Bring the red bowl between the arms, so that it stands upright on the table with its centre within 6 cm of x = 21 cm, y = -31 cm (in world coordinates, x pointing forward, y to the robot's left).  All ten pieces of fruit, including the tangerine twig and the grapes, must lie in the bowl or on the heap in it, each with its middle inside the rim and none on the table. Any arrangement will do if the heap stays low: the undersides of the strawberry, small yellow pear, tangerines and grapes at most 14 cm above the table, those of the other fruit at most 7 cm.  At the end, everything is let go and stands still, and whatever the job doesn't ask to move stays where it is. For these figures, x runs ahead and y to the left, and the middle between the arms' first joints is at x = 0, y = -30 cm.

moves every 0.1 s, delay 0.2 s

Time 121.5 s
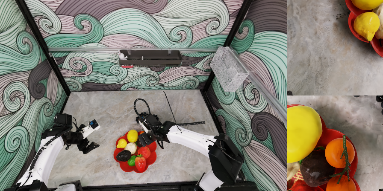C547 R506697351473589537581501558089 L435688340549579536558502418094

R515502528495474492500
R514506528495473493500
R513504530496473494500
R512501531496473495500
R512500531496473496500
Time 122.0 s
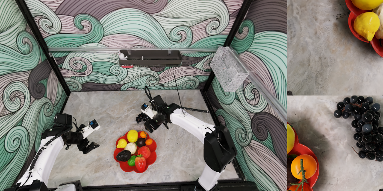C547 R513692368471591529566497575089 L435688340549579536558502418094

R508502516496479497500
R508504512495481497500
R508504509495482496500
R507503514495483497500
R506505507495487498500
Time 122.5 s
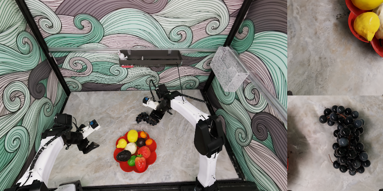C547 R517690381468592521546496589089 L435688340549579536558502418094

R509507503494490498500
R507506501494490498500
R505505504495491499500
R505505504495492499500
R506506502495493499500
